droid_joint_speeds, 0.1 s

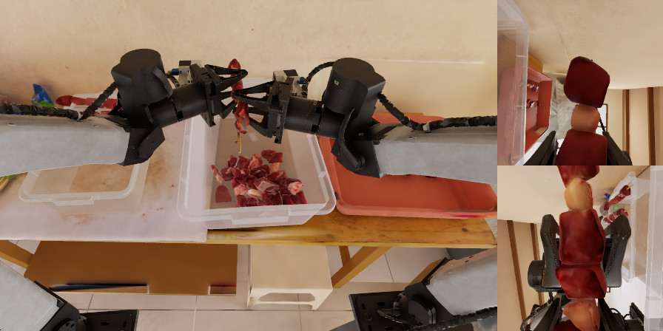R joints 30 86 45 40 -39 90, 316 -2 265, 34 94 -1, -2 -1 -100, 34. L joints -29 97 55 40 33 -90, 380 -9 259, 47 -88 -2, 3 -1 100, 42. Camera -59 11 570, 61 -5 -79, -7 -100 2

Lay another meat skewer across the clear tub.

[0.00, 0.00, 0.00, 0.01, 0.00, 0.00, 1.00, 0.02, 0.00, 0.01, -0.06, 0.05, 0.03, 1.00]
